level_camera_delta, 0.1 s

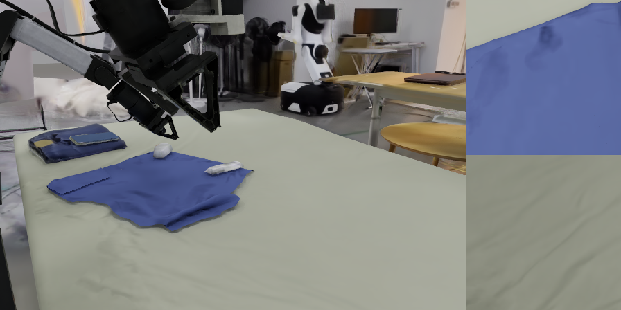R -50 86 432, 43 87 26, 52 0 -85, 92. L -186 282 1093, 55 72 42, 58 3 -81, 67. Camera 402, 0 30 95, 100 0 0

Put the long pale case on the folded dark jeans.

R500500500 L568506462498494498499
